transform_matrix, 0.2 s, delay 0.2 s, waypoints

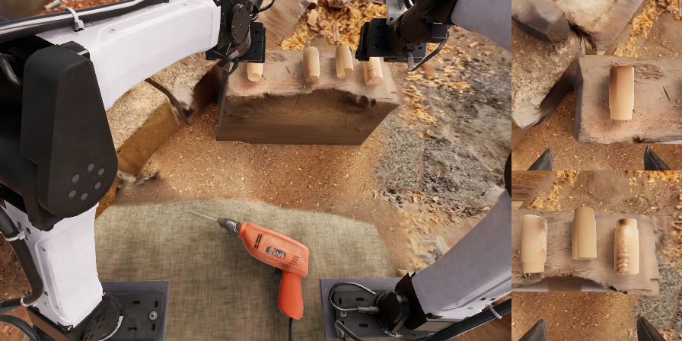R 487 -267 336, 47 -2 -88, -3 -100 0, 68. L 509 21 327, 60 -2 -80, -4 -100 -1, 68. Camera 64 -5 768, 36 -2 -93, -1 -100 2
right matrix: 0.883 -0.033 0.468 0.487 -0.029 -0.999 -0.016 -0.267 0.468 0.001 -0.884 0.336; gripper: 0.068
left matrix: 0.802 -0.043 0.596 0.509 -0.040 -0.999 -0.018 0.021 0.596 -0.009 -0.803 0.327; gripper: 0.068

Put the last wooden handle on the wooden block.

right matrix: 0.884 -0.035 0.466 0.488 -0.031 -0.999 -0.017 -0.267 0.466 0.001 -0.885 0.338
left matrix: 0.797 -0.050 0.602 0.506 -0.042 -0.999 -0.028 0.021 0.603 -0.003 -0.798 0.336
